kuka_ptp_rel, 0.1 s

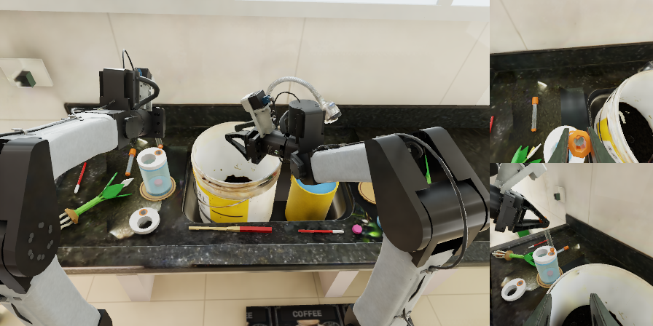R joints 14 100 52 32 -40 -8, 427 -10 245, 55 81 -20, 82 -57 -4, 39. L joints -4 94 66 -7 1 0, 479 189 242, 82 -8 -57, -9 -100 0, 19. Camera -120 6 702, 70 -6 -71, -4 -100 4

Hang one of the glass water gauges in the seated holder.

R: GRIP(39.6)
L: PTP_REL {A1 -0.02, A2 -0.05, A3 -0.08, A4 0.00, A5 -0.05, A6 -0.03}
L: GRIP(12.7)
